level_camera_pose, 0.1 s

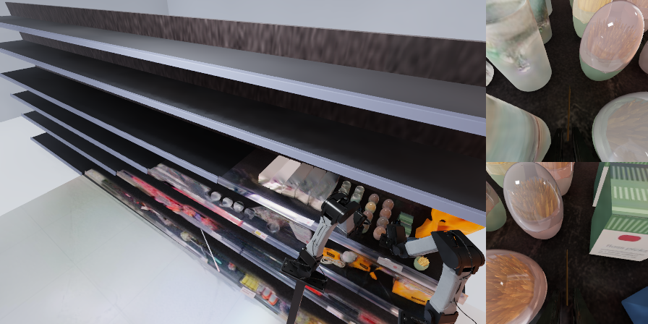R 754 1072 793, 33 64 70, 90 0 -43, 14. L 615 1077 893, 49 59 64, 79 1 -61, 12. Camera 1094, 0 59 81, 100 0 0
R689768448533564570590500457014 L654769473549559564579501439012

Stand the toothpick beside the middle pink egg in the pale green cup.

R689770448533564569590500457014 L654770473549558565579501439010
